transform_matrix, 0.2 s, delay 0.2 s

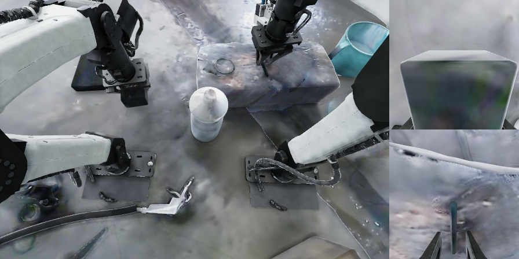R 280 -166 122, -2 0 -100, 22 -98 0, 30. L 205 195 78, 10 2 -100, 20 -98 0, 65. Camera -78 4 547, 33 3 -94, 4 -100 -1
right matrix: 0.975 0.220 -0.017 0.280 0.220 -0.976 -0.001 -0.166 -0.017 -0.003 -1.000 0.122; gripper: 0.030
left matrix: 0.975 0.201 0.097 0.205 0.199 -0.980 0.022 0.195 0.099 -0.002 -0.995 0.078; gripper: 0.065

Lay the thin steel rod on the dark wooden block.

right matrix: 0.975 0.220 0.020 0.282 0.220 -0.975 0.008 -0.165 0.021 -0.004 -1.000 0.155; gripper: 0.063
left matrix: 0.956 0.258 0.137 0.241 0.250 -0.966 0.068 0.144 0.150 -0.031 -0.988 0.045; gripper: 0.048
